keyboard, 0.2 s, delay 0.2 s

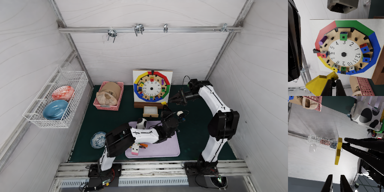R 172 592 460, -96 26 -9, 17 30 -94, 14. L 143 644 446, -2 2 100, -3 100 -2, 5. Camera 881, 0 77 64, 100 0 0

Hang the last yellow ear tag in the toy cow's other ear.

L> f1 x5
